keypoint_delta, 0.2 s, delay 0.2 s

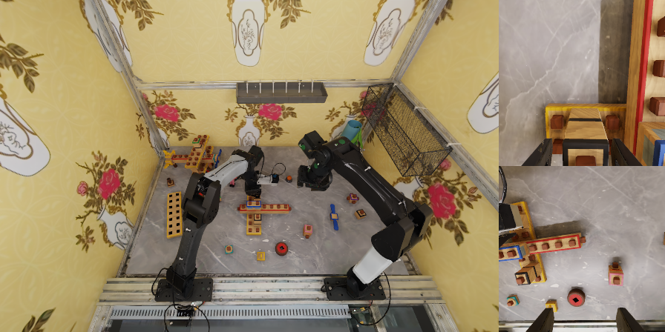R 200 637 437, -12 98 18, 98 15 -16, 47. L 24 805 528, 28 96 1, -1 1 -100, 46. Camera 882, -1 76 65, 100 2 0

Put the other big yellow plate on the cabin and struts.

R500500500500500500500500500 L493484501499500492499501502
